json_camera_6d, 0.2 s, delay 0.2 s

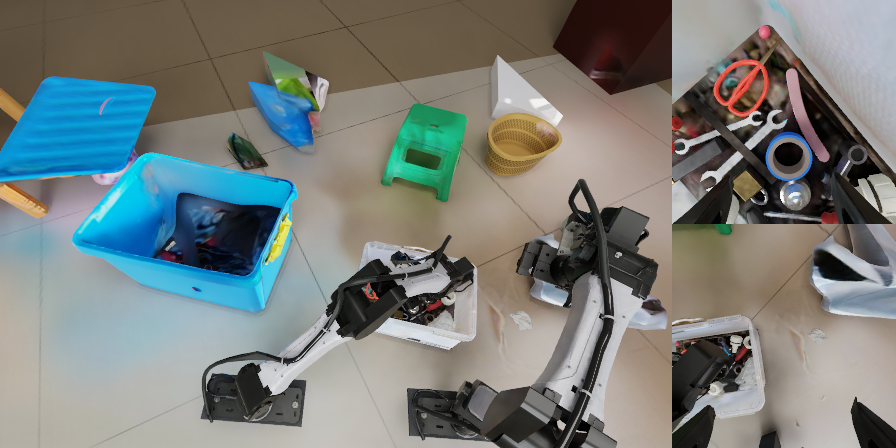R 425 95 711, 17 13 98, 92 33 -20, 92. L 201 196 1015, -24 25 94, 81 -48 34, 66. Camera 1030, 0 -57 -82
{"right": {"position": [0.425, 0.095, 0.711], "rotation": [0.351, -0.934, 0.064, 0.922, 0.332, -0.201], "gripper": 0.092}, "left": {"position": [0.201, 0.196, 1.015], "rotation": [-0.529, -0.844, 0.086, 0.813, -0.475, 0.336], "gripper": 0.066}}

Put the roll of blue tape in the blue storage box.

{"right": {"position": [0.424, 0.095, 0.711], "rotation": [0.350, -0.935, 0.064, 0.922, 0.331, -0.200], "gripper": 0.092}, "left": {"position": [0.206, 0.195, 1.018], "rotation": [-0.534, -0.841, 0.084, 0.813, -0.484, 0.324], "gripper": 0.065}}
